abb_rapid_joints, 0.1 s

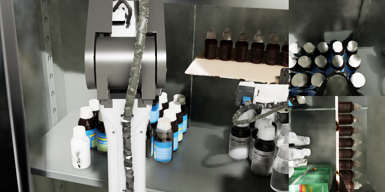R joints 2 70 30 40 -21 -89, 386 -51 248, 92 40 0, 1 -1 100, 1. L joints 18 92 62 -3 14 13, 461 237 176, 85 3 -53, 0 -100 -6, 29. Camera -403 -21 526, 88 28 -39, 30 -95 0
T_ROB_R: MoveAbsJ [2.1,70.5,30.3,40.1,-21.4,-89.3], vmax, fine, tool0;
T_ROB_R: g_MoveTo 1.0;
T_ROB_L: MoveAbsJ [18.0,92.2,62.5,-3.3,13.7,13.1], vmax, fine, tool0;
T_ROB_L: g_MoveTo 29.2;

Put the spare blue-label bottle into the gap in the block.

T_ROB_R: g_MoveTo 0.0;
T_ROB_L: MoveAbsJ [18.4,98.0,66.1,-8.3,14.2,13.0], vmax, fine, tool0;
T_ROB_L: g_MoveTo 0.0;
